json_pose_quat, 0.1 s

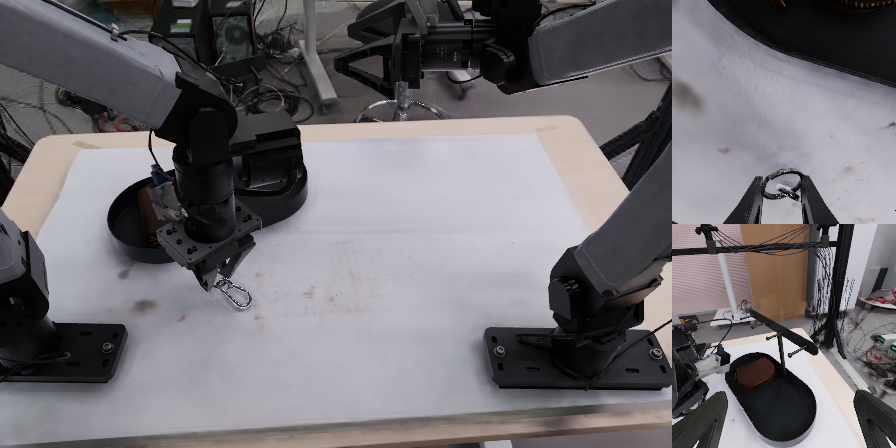R 287 -51 245, 18 98 -11, 98 -19 -3, 92. L 95 114 36, -2 8 -100, 72 -69 -7, 28. Camera -326 -36 550, 71 0 -71, 1 -100 1
{"right": {"position": [0.287, -0.051, 0.245], "rotation": [0.433, -0.581, -0.467, -0.506], "gripper": 0.092}, "left": {"position": [0.095, 0.114, 0.036], "rotation": [0.040, -0.918, -0.394, -0.008], "gripper": 0.028}}

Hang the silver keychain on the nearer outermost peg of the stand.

{"left": {"position": [0.109, 0.114, 0.084], "rotation": [0.017, -0.932, -0.342, -0.119], "gripper": 0.010}}
